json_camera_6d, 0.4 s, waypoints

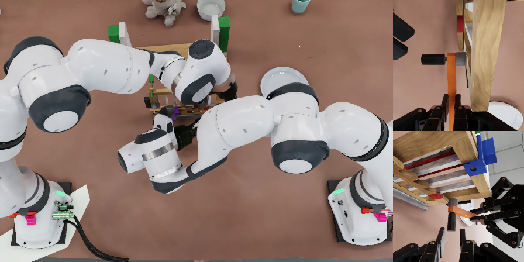R 48 -33 1253, 74 -38 55, 38 -44 -81, 25. L 138 -93 1268, 36 36 86, -6 -91 40, 12. Camera 1232, -1 -41 -91
{"right": {"position": [0.048, -0.033, 1.253], "rotation": [-0.554, -0.814, 0.177, 0.383, -0.438, -0.813], "gripper": 0.025}, "left": {"position": [0.138, -0.093, 1.268], "rotation": [-0.933, 0.190, 0.306, -0.055, -0.915, 0.400], "gripper": 0.012}}

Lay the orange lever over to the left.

{"right": {"position": [0.084, -0.022, 1.242], "rotation": [-0.759, -0.621, 0.196, 0.242, -0.548, -0.801], "gripper": 0.025}, "left": {"position": [0.138, -0.093, 1.268], "rotation": [-0.933, 0.191, 0.306, -0.056, -0.914, 0.402], "gripper": 0.000}}
